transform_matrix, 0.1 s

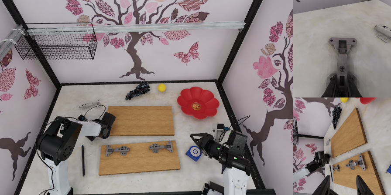R 225 -262 177, 69 57 -45, -15 -50 -85, 42. L 381 297 22, 46 72 -52, 86 -51 5, 16. Camera -115 -47 891, 63 -1 -77, -2 -100 -1
right matrix: 0.711 -0.151 0.686 0.225 -0.654 -0.500 0.567 -0.262 0.258 -0.852 -0.455 0.177; gripper: 0.042
left matrix: 0.234 0.858 0.456 0.381 0.471 -0.511 0.719 0.297 0.851 0.046 -0.524 0.022; gripper: 0.016

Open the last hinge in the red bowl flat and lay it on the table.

right matrix: 0.712 -0.151 0.686 0.225 -0.654 -0.500 0.568 -0.262 0.257 -0.853 -0.455 0.177
left matrix: 0.259 0.864 0.432 0.373 0.448 -0.504 0.739 0.304 0.856 0.002 -0.517 0.019; gripper: 0.000
